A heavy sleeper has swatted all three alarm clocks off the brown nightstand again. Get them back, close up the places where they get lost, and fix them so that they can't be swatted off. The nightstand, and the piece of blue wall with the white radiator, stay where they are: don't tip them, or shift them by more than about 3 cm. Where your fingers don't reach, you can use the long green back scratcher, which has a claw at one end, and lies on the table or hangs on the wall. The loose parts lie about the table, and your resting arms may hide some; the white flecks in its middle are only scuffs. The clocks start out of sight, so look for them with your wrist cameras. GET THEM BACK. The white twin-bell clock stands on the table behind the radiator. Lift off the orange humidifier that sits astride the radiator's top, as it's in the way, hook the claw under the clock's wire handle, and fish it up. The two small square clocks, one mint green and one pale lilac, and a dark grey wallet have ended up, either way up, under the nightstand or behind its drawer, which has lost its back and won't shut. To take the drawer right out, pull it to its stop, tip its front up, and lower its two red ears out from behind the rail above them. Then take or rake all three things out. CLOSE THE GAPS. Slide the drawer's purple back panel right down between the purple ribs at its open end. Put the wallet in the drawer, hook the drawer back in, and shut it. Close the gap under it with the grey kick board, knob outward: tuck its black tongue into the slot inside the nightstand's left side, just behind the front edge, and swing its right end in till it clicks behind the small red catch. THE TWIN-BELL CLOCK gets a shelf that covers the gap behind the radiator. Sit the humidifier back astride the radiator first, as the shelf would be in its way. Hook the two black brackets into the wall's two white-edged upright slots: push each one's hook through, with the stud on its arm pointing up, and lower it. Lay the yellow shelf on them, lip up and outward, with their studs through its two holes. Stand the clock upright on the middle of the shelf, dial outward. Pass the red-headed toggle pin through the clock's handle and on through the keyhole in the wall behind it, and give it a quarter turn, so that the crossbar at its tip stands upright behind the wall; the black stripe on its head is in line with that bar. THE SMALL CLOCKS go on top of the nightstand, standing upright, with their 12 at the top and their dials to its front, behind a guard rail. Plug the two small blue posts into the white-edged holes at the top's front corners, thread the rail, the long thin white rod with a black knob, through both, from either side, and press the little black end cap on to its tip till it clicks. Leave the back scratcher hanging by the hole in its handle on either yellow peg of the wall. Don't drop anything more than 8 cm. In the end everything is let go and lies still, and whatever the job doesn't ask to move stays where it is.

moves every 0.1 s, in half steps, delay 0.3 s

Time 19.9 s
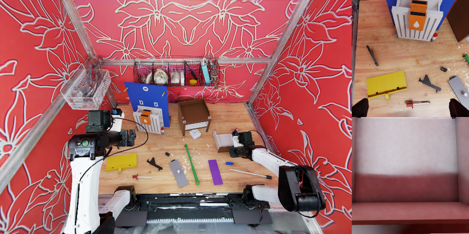C549 R586710355497588548600500507019 L438638339506578563600499492093

R500502496
R499478484513498501500
R498454471528498502500
R502442459538504504500
R505446456537510506500
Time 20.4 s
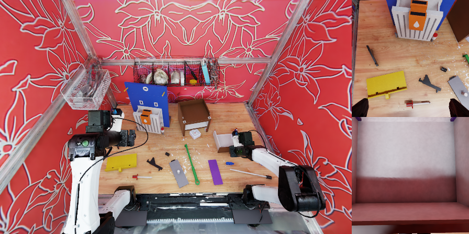C549 R586709356497587549600500506025 L438638339506578563600499492093

R477474459514506513500
R446498459493500519500
R423506462481494522500
R417508456476494522500
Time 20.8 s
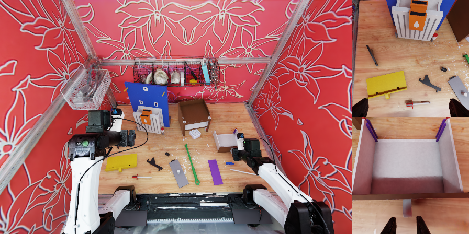C549 R586699351497574567600500504025 L438638339506578563600499492093

R423494457479498521505
R426482459482498520505
R430480456481498517506
R432480453479498517500
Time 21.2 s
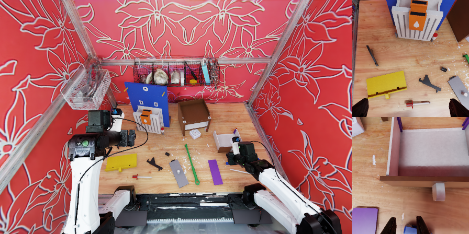C549 R573700344485577562599511511026 L438638339506578563600499492093

R458486467486502511500
R462484464487502509500
R458484458485500508500
R462482467489498506500
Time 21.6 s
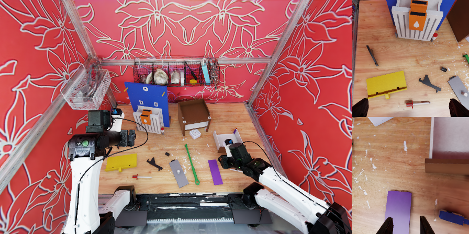C549 R560698337474581553596521517032 L438638339506578563600499492093

R459478465489496508505
R456480457489494506505
R462482464491494505500
R459478461491492505500
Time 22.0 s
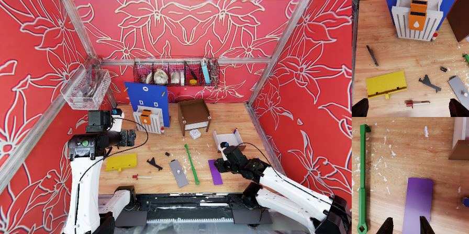C549 R553697330468583547595526519033 L438638339506578563600499492093

R457476460490492507500
R462478464493490506500
R455474464495488506507
R451474459494486508507
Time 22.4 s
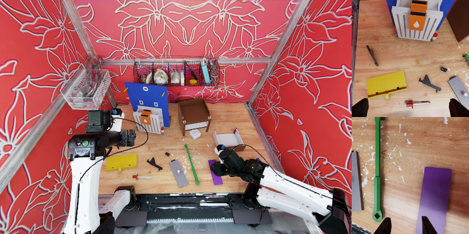C549 R547696324464584541593529522037 L438638339506578563600499492093

R453474463497486507500
R447470462498482510505
R442470459498478508500
R446472468500480509500
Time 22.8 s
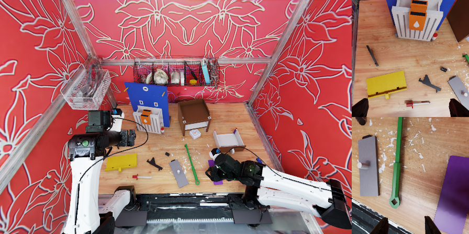C549 R539694316457584533589533531043 L438638339506578563600499492093

R435466469503476512500
R429466469504472515500
R416466467508468517508
R410464471510464520508
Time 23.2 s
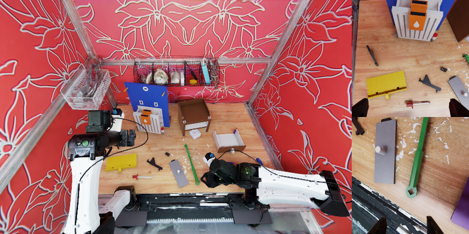C549 R533693309454585526585534540047 L438638339506578563600499492093

R407462485514464522509
R406462493518464524505
R405462509521466525507
R406462516526466525500
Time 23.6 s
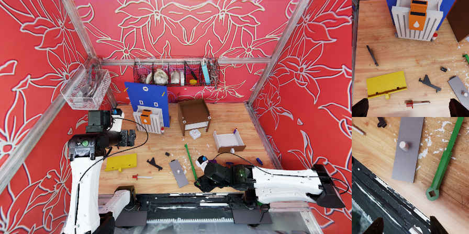C549 R523692304447582520577537552056 L438638339506578563600499492093

R410464531529468527506
R414462546532470526500
R421464560536474528506
R427466567537476524505
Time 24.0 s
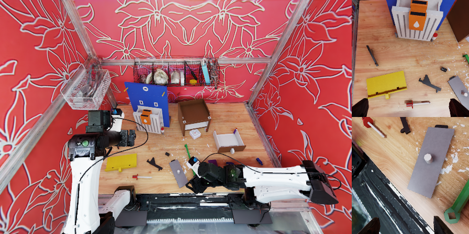C549 R512692305439577517566537566064 L438638339506578563600499492093

R436468576540480523507
R445472585541482521500
R458474591542486520506
R466480592541488517500
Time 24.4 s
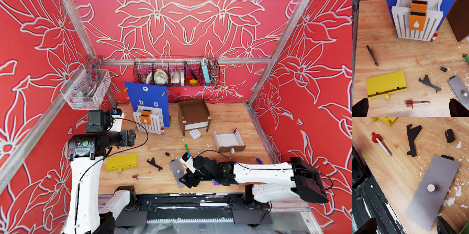C549 R504692314432570522557532576071 L438638339506578563600499492093

R473480562531488514500
R484486563528490511500
R493490567529492509500
R496494556523494507500
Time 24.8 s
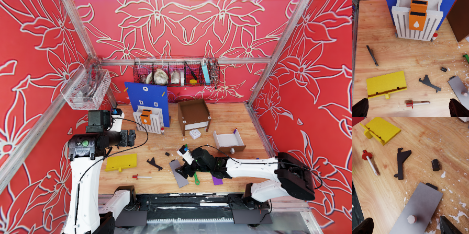C549 R500692328428562531554522581078 L438638339506578563600499492093

R501502558524496505507
R507504561524498505507
R507504552521498503500
R515508558519502502500
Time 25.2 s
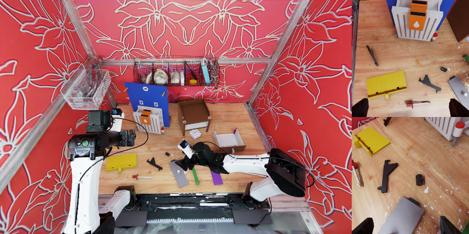C549 R500692338426557537554516583078 L438638339506578563600499492093

R518506561519502502500
R516504552517502501500
R524510553515504501500
R527510555515506501500
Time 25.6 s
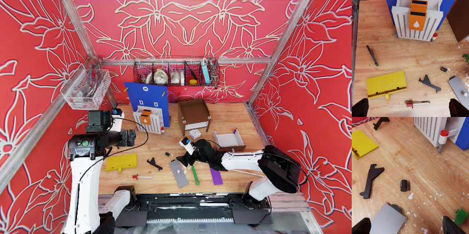C549 R503694347427553544556509582084 L438638339506578563600499492093

R521510545513504501500
R532514550511508501500
R535514552511508501500
R530510545509506500500
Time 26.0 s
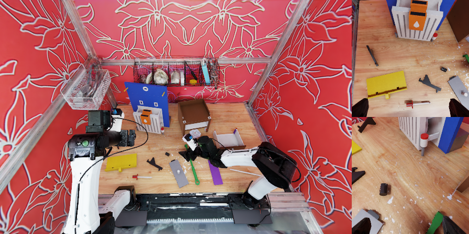C549 R508696356430550551561504579084 L438638339506578563600499492093

R538516546507508499500
R540516547509510500500
R531514537506506501500
R541518539504510500500
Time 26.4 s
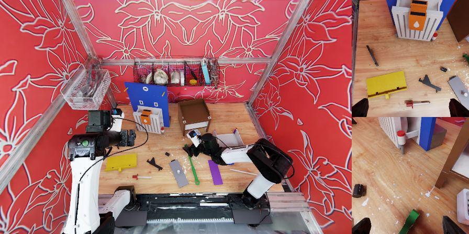C549 R514698364435549558567502574084 L438638339506578563600499492093

R545518541506512501500
R537514535506508501500
R540518532504510500500
R537514530504508500500
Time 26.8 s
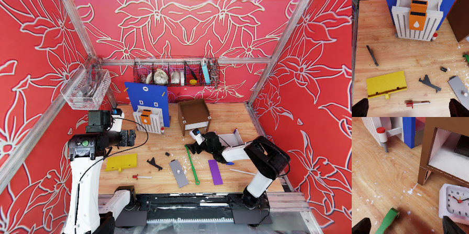C549 R521701371440549563572501569084 L438638339506578563600499492093

R540514532504510500500
R538518527503508499500
R529516518503506499500
R523514513501504498500
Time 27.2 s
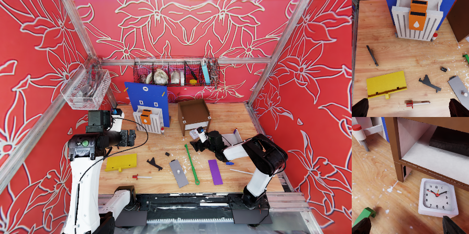C549 R529703377445548568578500563084 L438638339506578563600499492093

R520512509
R518512508501502498500
R516514508
R513516506501500498500
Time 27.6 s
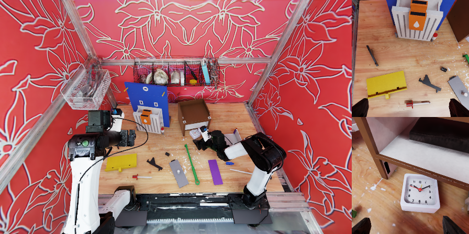C549 R534705380449549571581500558084 L438638339506578563600499492093

R514514507501500498500
R511512505
R505508503
R500508500
